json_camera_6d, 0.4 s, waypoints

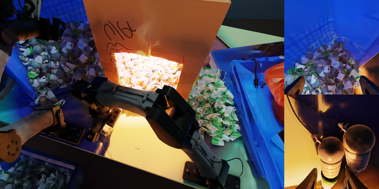R -136 107 745, -1 48 87, -91 -37 20, 48. L -308 -244 620, 22 -47 86, 96 25 -11, 92. Camera 1107, 0 -49 -87
{"right": {"position": [-0.136, 0.107, 0.745], "rotation": [-0.422, 0.791, -0.443, -0.907, -0.373, 0.198], "gripper": 0.048}, "left": {"position": [-0.308, -0.244, 0.620], "rotation": [0.159, -0.848, -0.506, 0.962, 0.249, -0.114], "gripper": 0.092}}

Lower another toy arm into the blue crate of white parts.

{"right": {"position": [-0.131, 0.116, 0.752], "rotation": [-0.422, 0.788, -0.448, -0.906, -0.362, 0.218], "gripper": 0.048}, "left": {"position": [-0.308, -0.244, 0.620], "rotation": [0.160, -0.847, -0.507, 0.962, 0.249, -0.114], "gripper": 0.092}}
